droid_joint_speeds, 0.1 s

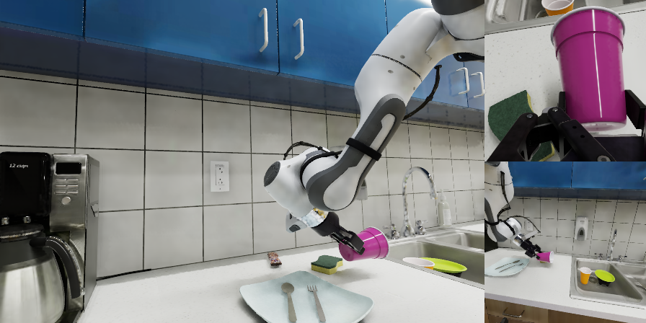R joints -25 28 38 -119 -75 105 -33, 567 -83 226, 9 -79 -61, -99 -1 -13, 62. Camera 14 457 417, 93 -35 8, -35 -94 -2

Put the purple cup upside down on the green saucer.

[-0.25, -0.12, -0.01, -0.03, 0.05, 0.28, 0.22, 0.29]
